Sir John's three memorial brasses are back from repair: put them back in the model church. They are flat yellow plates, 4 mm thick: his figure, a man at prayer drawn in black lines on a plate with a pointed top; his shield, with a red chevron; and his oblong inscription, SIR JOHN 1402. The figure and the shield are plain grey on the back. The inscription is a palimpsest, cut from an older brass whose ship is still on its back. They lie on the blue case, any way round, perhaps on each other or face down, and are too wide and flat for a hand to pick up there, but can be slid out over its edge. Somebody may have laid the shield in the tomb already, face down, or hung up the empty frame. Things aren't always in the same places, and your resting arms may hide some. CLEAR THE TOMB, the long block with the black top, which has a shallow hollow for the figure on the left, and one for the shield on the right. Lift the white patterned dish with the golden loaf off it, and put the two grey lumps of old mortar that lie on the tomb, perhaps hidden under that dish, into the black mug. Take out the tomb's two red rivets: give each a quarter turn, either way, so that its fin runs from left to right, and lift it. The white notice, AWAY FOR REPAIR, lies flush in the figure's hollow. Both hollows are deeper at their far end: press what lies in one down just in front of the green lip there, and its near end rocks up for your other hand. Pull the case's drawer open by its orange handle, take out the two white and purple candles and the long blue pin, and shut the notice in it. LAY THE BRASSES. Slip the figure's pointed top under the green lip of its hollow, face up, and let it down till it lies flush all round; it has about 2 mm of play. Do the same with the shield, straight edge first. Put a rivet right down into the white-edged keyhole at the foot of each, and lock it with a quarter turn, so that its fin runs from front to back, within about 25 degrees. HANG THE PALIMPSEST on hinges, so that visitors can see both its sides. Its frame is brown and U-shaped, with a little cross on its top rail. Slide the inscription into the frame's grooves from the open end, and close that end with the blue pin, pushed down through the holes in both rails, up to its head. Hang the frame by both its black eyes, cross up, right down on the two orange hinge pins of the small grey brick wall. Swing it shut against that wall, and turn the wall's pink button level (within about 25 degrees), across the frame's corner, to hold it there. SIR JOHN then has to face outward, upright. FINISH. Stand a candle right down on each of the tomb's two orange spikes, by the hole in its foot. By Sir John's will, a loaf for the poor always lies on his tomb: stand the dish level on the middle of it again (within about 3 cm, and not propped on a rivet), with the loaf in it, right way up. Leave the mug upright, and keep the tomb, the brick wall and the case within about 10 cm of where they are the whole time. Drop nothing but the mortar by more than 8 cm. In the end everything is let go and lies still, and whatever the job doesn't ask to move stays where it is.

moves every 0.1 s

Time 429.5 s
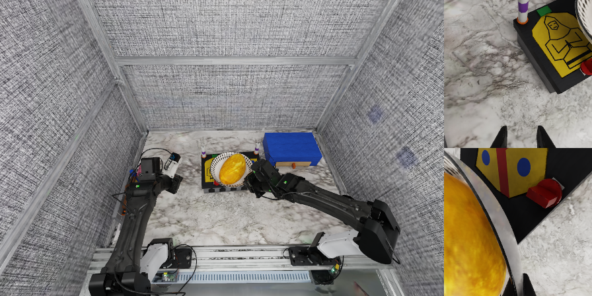C551 R525684350456575549543565438008 L454673351528574561591500459027

R495488537507519502493
R496488535507518502493
R499488529507516501493
R502491522507513501493
R504493517506511500493
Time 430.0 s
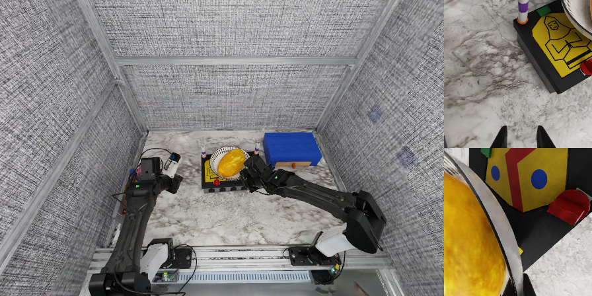C551 R522686357461574555535567434008 L454673351528574561591500459027

R504496515506509500493
R505496513506508499493
R506499511505508499493
R507501510505507498493
R508505509505507498493
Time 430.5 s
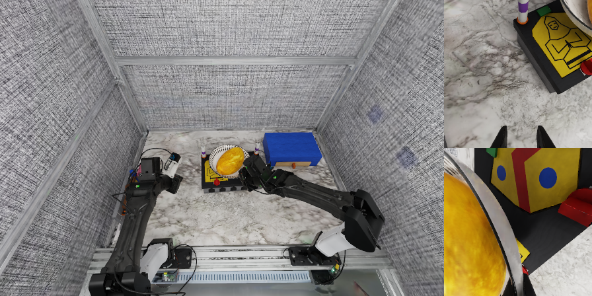C551 R521685358460572556532569435008 L454673351528574561591500459027

R509509508504507497493
R510508507504507496493
R510504508504507496493
R509500508504507497493
R509498508504507497493
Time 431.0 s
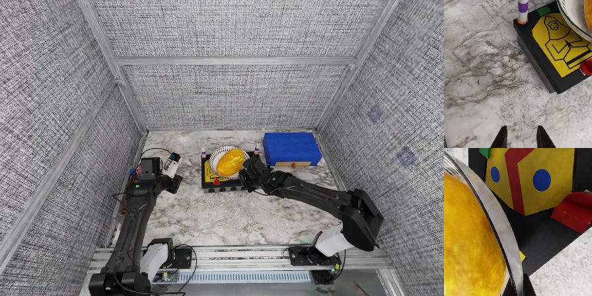C551 R521688358460572556532569435008 L454673351528574561591500459027

R509499508504507497493
R509499508504507497493
R508499507504506497493
R507500506503505497493
R505500504502504498493
